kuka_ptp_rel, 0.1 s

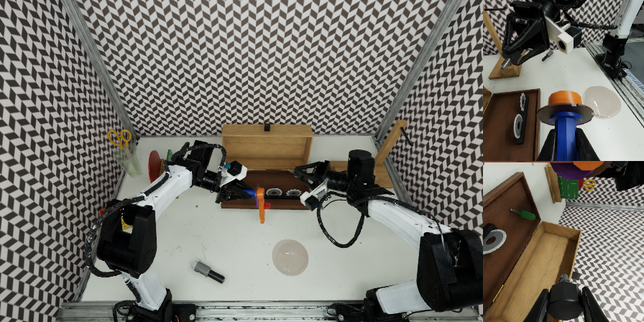R joints 8 83 49 10 -49 -114, 371 -119 214, 47 84 -29, 9 28 96, 32. L joints -17 99 75 -42 69 67, 301 48 210, -16 -93 -33, -99 17 -1, 21. Camera -119 57 879, 63 1 -77, 0 -100 -2

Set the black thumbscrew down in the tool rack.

R: PTP_REL {A1 -1.38, A2 0.89, A3 3.73, A4 -6.86, A5 3.53, A6 0.46}
R: GRIP(0.0)
L: GRIP(0.0)
